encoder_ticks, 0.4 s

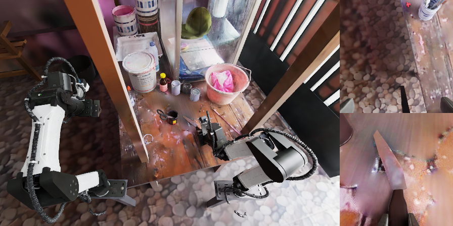R joints 30 87 15 33 4 4, 292 -159 13, 71 31 -63, 40 -92 -1, 21. L joints 13 71 78 -70 5 12, 275 358 241, 47 2 -88, 1 -100 -2, 93. Camera -129 -5 826, 56 1 -83, 1 -100 -1
2384,3042,2222,2426,2098,2095,21,2197,2852,2932,1257,2103,2179,93

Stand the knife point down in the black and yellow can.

2384,2985,2240,2348,2098,2091,13,2197,2852,2932,1257,2103,2179,94
